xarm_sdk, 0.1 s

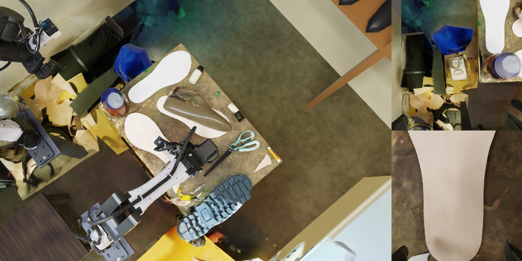R 378 -176 46, -7 33 -94, 98 21 0, 92. L 276 270 299, 46 0 -89, -3 -100 -1, 92. Camera 363 -300 1165, 12 14 -98, 77 -63 0
right.set_servo_cartesian([378.2, -175.8, 45.6, 179.8, -19.9, 102.1])
right.set_gripper_position(850)
left.set_servo_cartesian([275.9, 270.3, 299.2, -179.4, -27.6, -1.8])
left.set_gripper_position(850)

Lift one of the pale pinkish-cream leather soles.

right.set_servo_cartesian([370.9, -172.8, 27.4, 181.3, -20.7, 101.1])
left.set_servo_cartesian([275.9, 270.3, 299.3, -179.4, -27.6, -1.8])
